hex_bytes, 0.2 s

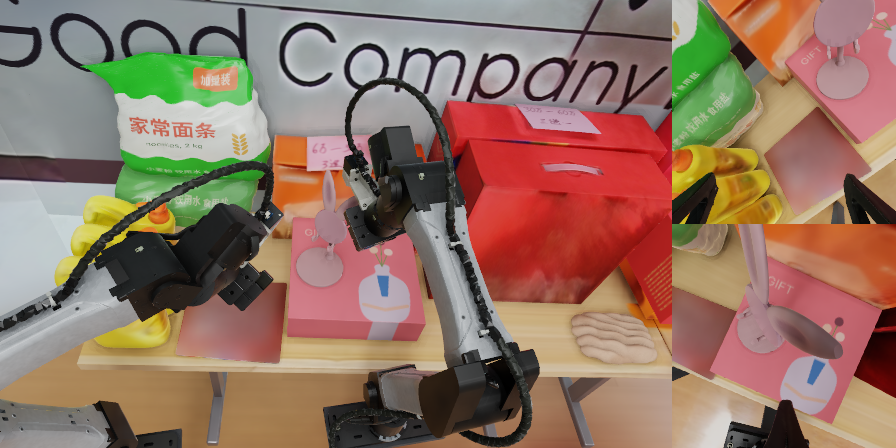R 114 618 514, -16 90 41, 90 -4 44, 0. L -90 618 451, 16 67 72, 76 39 -52, 93. Camera 878, 8 76 65, 99 -11 0

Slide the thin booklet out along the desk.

7AB6F68A28327D6725FFF71D8557D28A67BE8AE11C
